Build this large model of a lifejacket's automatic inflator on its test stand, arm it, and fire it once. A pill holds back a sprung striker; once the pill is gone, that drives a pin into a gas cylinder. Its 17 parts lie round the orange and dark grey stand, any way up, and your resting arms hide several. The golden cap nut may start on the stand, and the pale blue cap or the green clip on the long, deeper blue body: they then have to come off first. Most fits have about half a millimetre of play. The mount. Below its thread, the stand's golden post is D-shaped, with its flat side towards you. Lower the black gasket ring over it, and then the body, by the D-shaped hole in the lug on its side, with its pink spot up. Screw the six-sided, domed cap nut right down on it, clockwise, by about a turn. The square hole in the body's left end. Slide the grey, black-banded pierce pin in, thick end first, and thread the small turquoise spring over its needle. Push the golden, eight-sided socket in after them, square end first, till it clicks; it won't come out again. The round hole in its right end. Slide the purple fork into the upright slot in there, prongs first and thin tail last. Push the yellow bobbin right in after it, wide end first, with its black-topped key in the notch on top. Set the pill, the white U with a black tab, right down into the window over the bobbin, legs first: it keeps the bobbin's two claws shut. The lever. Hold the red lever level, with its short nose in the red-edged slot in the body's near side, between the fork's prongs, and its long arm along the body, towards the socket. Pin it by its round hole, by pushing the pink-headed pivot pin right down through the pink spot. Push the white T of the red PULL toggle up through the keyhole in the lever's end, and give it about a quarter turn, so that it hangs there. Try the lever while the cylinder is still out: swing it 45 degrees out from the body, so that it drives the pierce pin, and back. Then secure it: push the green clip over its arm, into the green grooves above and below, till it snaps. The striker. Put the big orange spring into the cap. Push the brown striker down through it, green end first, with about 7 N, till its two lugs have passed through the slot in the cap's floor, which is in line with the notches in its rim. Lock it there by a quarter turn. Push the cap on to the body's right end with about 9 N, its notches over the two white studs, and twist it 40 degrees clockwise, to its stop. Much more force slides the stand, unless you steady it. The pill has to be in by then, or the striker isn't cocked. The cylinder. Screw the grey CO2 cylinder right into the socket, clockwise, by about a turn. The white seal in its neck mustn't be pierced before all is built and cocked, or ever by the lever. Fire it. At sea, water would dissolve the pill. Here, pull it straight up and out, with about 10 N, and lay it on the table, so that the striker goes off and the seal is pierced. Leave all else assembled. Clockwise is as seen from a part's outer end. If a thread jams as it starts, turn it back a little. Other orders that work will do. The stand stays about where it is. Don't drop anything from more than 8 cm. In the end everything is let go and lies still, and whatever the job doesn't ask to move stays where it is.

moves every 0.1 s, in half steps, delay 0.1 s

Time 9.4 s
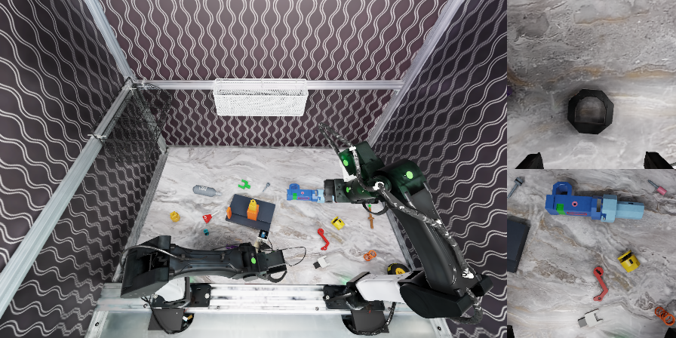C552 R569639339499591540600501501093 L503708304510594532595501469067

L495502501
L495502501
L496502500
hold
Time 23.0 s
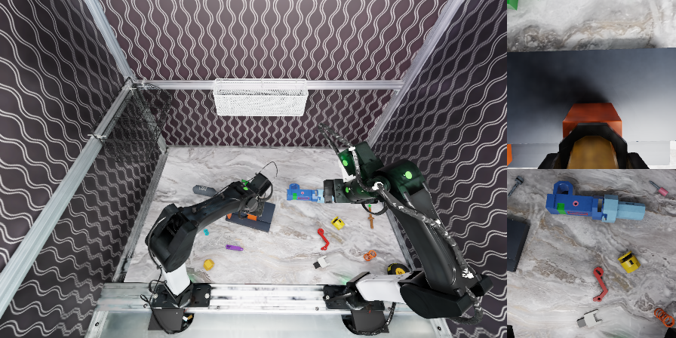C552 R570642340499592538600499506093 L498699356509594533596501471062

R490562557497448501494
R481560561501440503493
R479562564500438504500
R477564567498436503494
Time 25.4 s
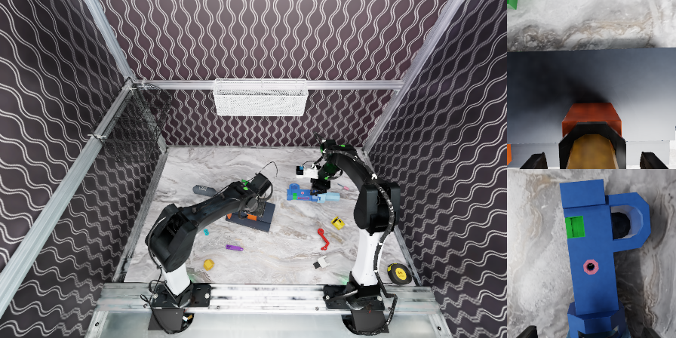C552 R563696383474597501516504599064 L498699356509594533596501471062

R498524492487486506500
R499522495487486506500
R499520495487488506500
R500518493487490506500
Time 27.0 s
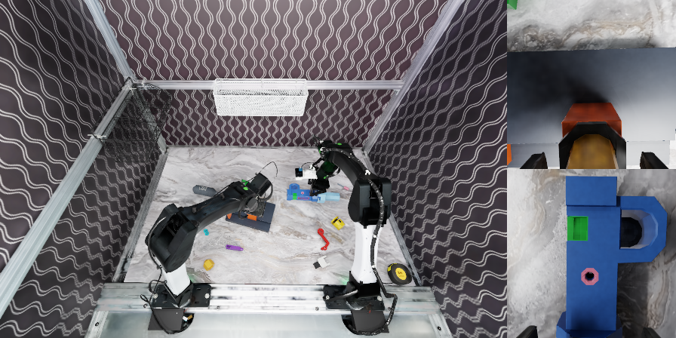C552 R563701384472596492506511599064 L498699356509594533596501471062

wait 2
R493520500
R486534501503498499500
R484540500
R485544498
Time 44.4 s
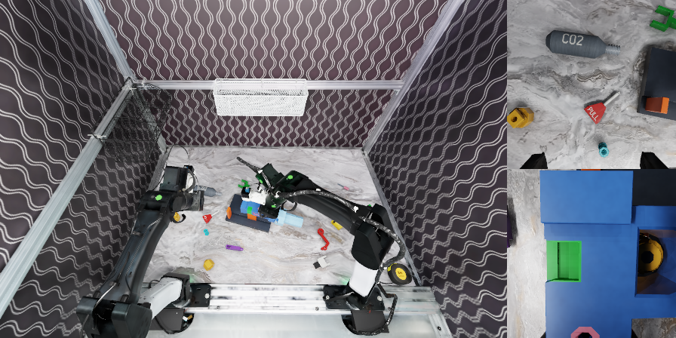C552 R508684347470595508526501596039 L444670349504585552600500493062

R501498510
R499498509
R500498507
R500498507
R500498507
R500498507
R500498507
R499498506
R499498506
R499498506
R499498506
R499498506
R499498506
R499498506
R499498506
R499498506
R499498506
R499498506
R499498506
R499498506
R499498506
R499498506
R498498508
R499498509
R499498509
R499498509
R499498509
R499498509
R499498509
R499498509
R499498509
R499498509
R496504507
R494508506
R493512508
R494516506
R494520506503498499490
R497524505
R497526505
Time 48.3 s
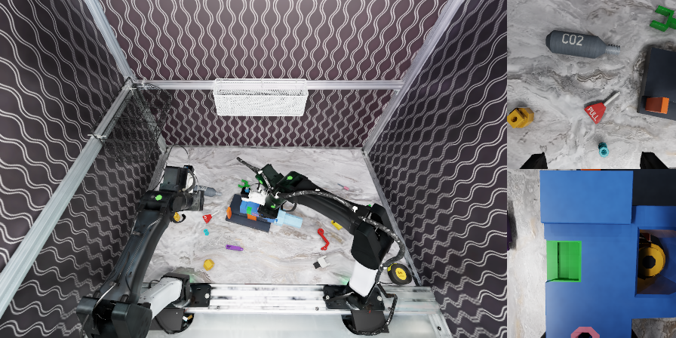C552 R507685347468595508527501596039 L444670349504585552600500493062

R500526504
R501528505
R503534506502500497490
R500500500500500500490
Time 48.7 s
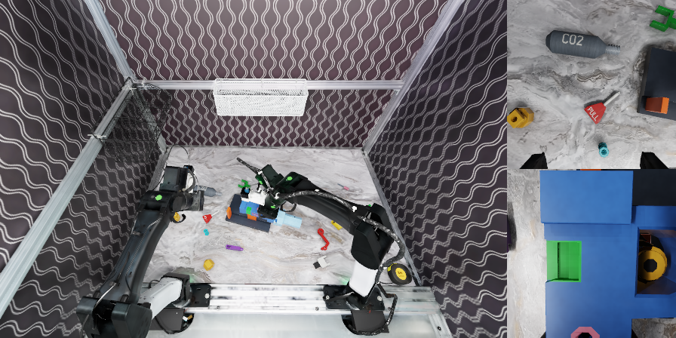C552 R507686348468594508527501596039 L444670349504585552600500493062

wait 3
R501498498
R502496497498498496490
R504494493499498495490
R505492491498498492490
R506492494499498495490
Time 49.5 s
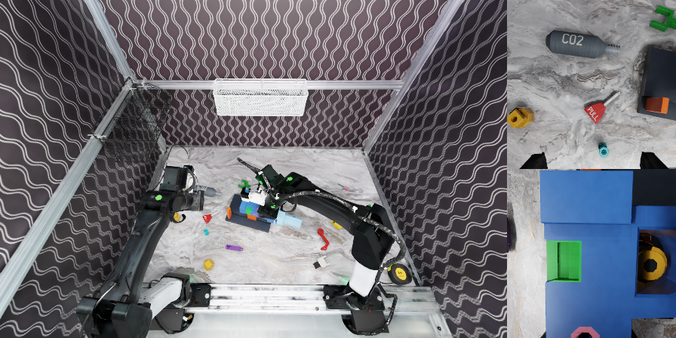C552 R507686348468594508527501596039 L444670349504585552600500493062

R506492494499498495490
R507494492499498495490
R507494492499498495490
R507494492499498495490
R506494494499498495490
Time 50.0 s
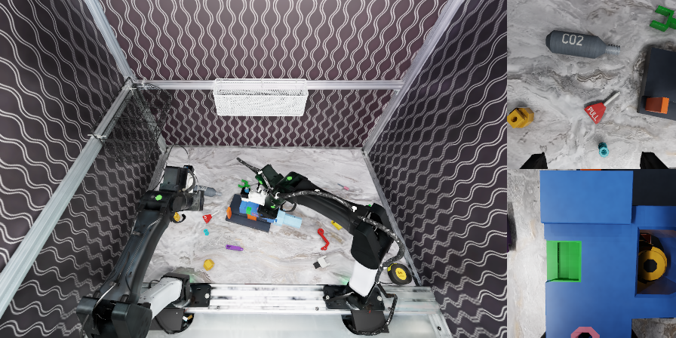C552 R507685348468595507527502596039 L444670349504585552600500493062

R500500500500500500490
R500500500
hold
hold
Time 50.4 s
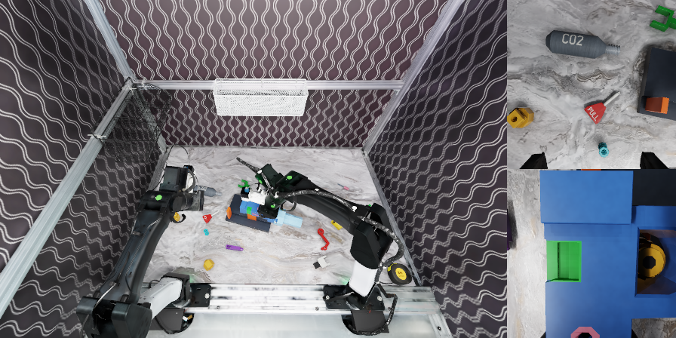C552 R507685347469595507527501596039 L444670349504585552600500493062

R500498496500498500490
R501496494501498498490
R501496494
R501496494
R501496494
R501496494
R501496494
R501496494
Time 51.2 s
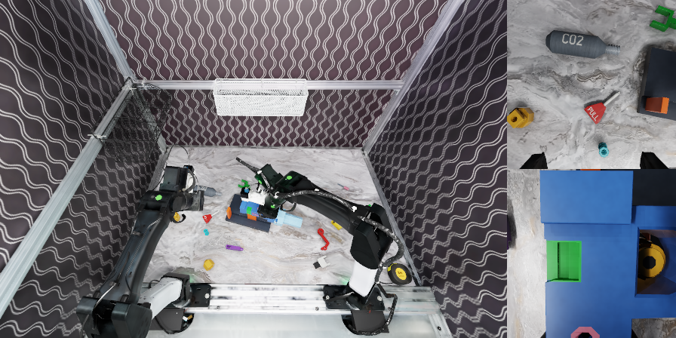C552 R507685347470595508527501596039 L444670349504585552600500493062

R503496495
R503496495
R501496494
R501496494
R503496495
R503496495
R500496496
R500496496
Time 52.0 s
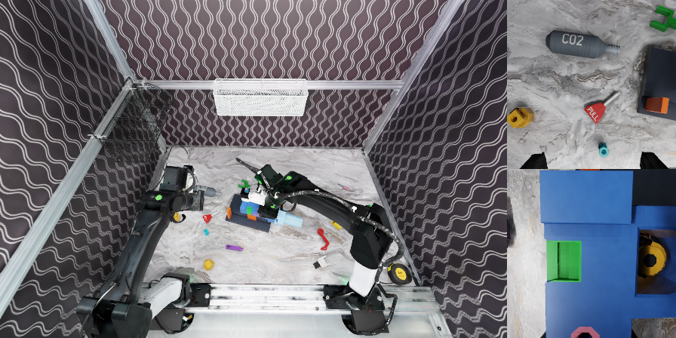C552 R508685347470595508527500596039 L444670349504585552600500493062

R500496496
R499496497
R498496496
R497498498
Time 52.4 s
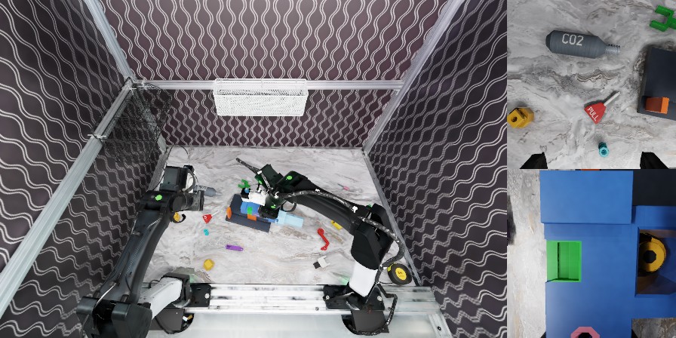C552 R508685347471595508527500596039 L444670349504585552600500493062

R497498498
R497498498
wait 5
R497506501
R498512503498500503490
R498514503
R498518503
R498524503
R498528503
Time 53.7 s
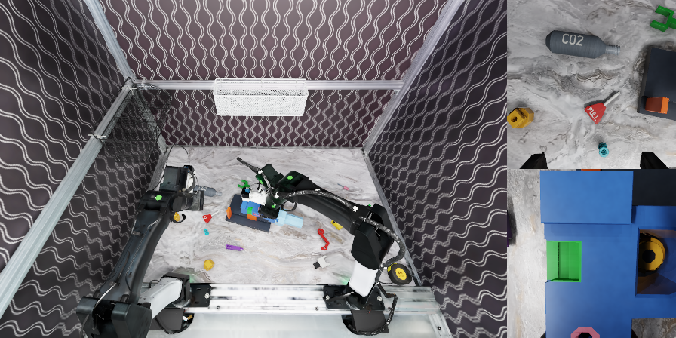C552 R508685347470595507527501596039 L444670349504585552600500493062

R501532503
R501532503
R502534504
R502538504
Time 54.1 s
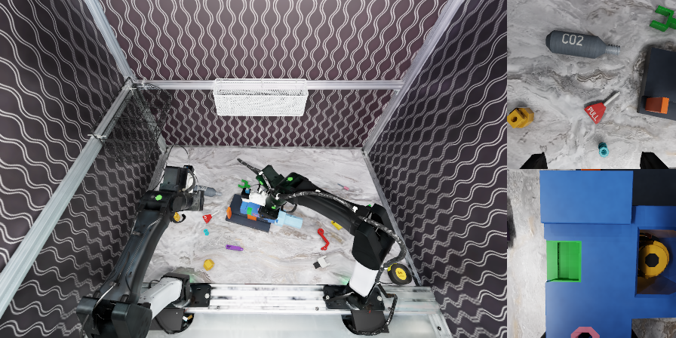C552 R508686347468594508527501596039 L444670349504585552600500493062

R502542504
R502546504
R502552501497500494490
R500500500500500500490
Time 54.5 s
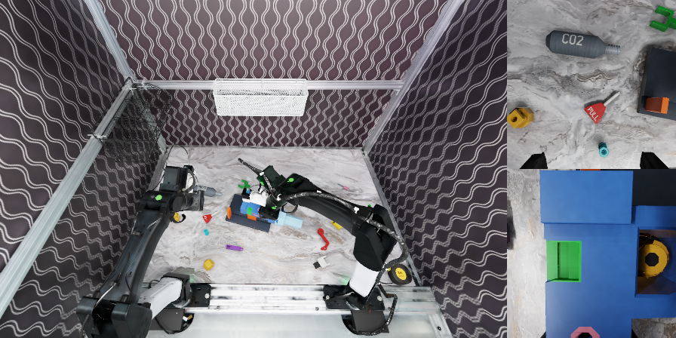C552 R508686347467594509527500596039 L444670349504585552600500493062

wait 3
R500508500
R499514502
R501520503
R500524504499500497490
R500530504
R502536504499500495490
R502540504
R502544504499500495490
R502550504500500493490
R500500500500500500490
hold
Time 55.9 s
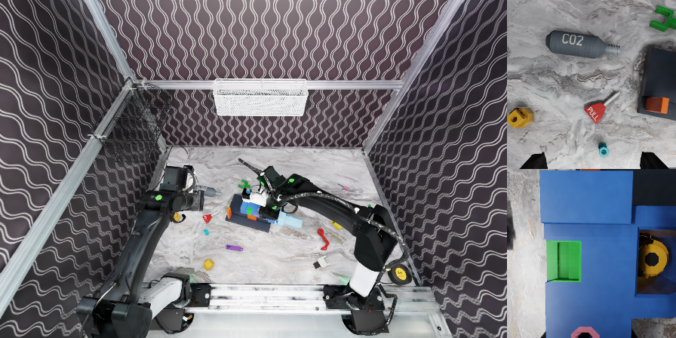C552 R508686347467594509527500596039 L444670349504585552600500493062

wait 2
R500500500
R500498500498500496490
R500496500
R498496499497500494490
R500502500495500492490
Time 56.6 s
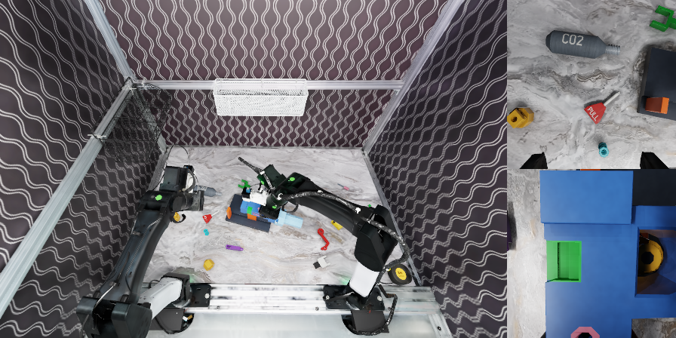C552 R508684347467594509526500596039 L444670349504585552600500493062

R498506499496500491490
R498516499495500492490
R498524499495500492490
R500532493492500490490
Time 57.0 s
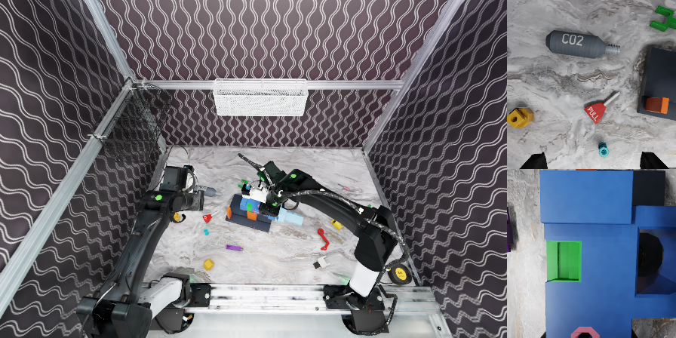C552 R508680348467594511527498596039 L444670349504585552600500493062

R500534493492500490490
R497532494492498493490
R497528494492498493490
R500528493492500493490
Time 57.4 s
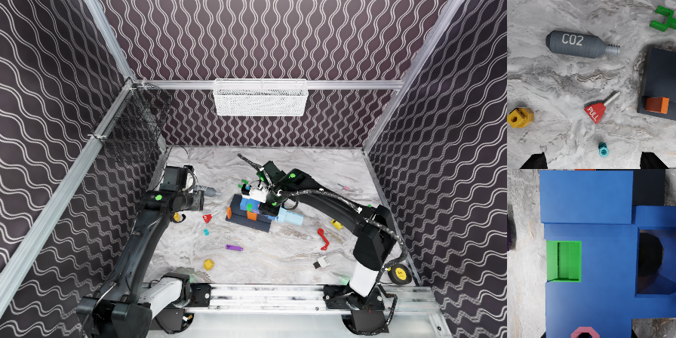C552 R508681349468594510527499596039 L444670349504585552600500493062

R502528492492500493490
R500500500500500500490
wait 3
R500500496498500499490
R501498494497500498490
R505496491493500496490
R506494490491500495490
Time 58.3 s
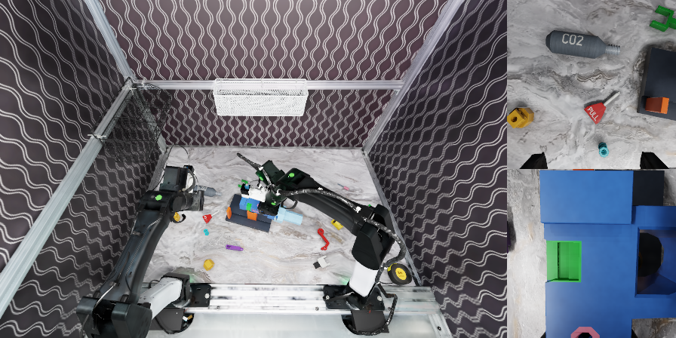C552 R507681349468594510527499596039 L444670349504585552600500493062

R507496488493500496490
R507496488
R507496488
R507496488
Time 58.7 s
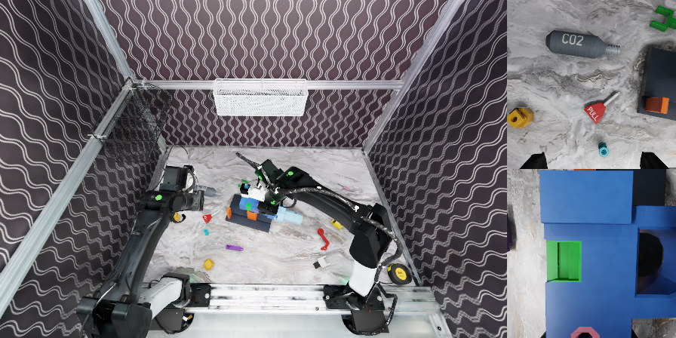C552 R507680349469595509527500596039 L444670349504585552600500493062

R507496488
R507496488
R506496490
R506498490
R505498491
R502498492
R501498494
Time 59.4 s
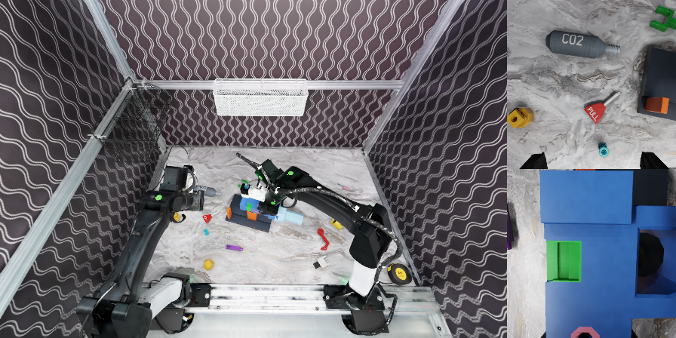C552 R508680348470595508527500596039 L444670349504585552600500493062

R501498494
R501498494
R502498497
R495496504
R493494508505500503490
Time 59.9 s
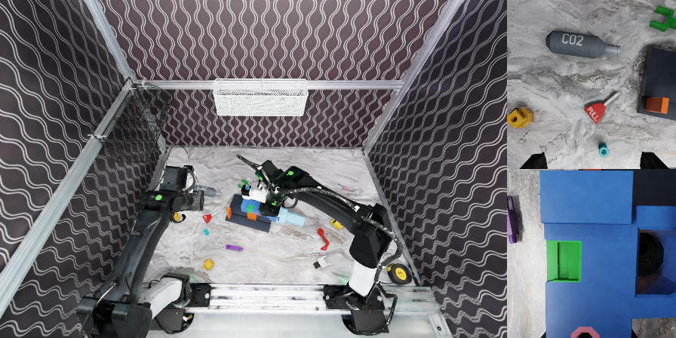C552 R509681347472596505527503596039 L444670349504585552600500493062

R493494508505500503490
R494494506505500503490
R494494506
R494496506
R494496506
R494496506
R496496507
R500496504
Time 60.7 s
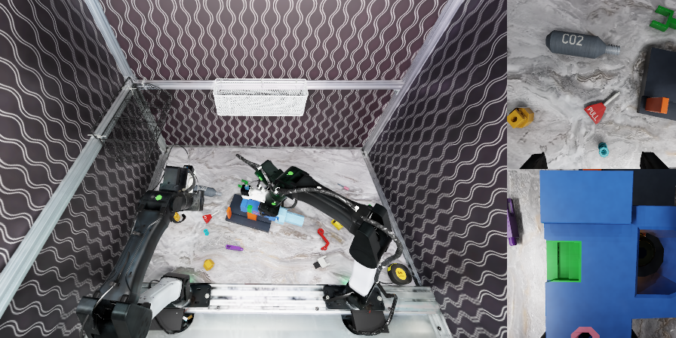C552 R508681347471595506527502596039 L444670349504585552600500493062

R501498503
hold
hold
R502494501
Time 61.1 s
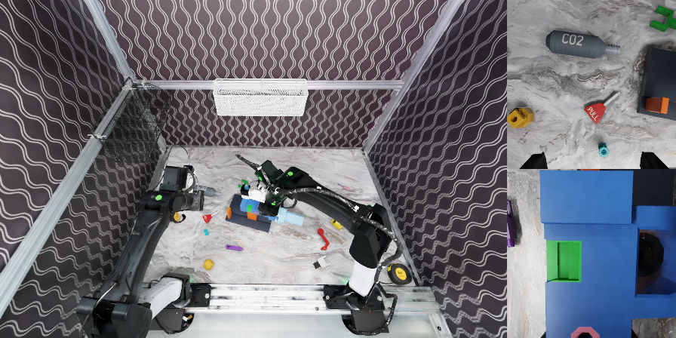C552 R508681348471595507527502596039 L444670349504585552600500493062

R500494500
R500500500
R499506502
R498512499
R498518499
R498522499500498500490
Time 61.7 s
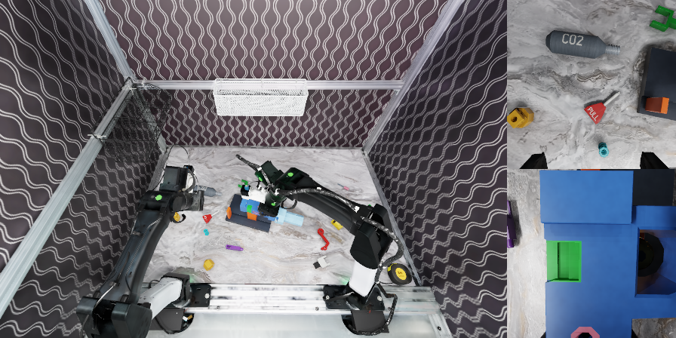C552 R508682347470595507527501596039 L444670349504585552600500493062

R497522501
R496514502
R495506504
R496504502
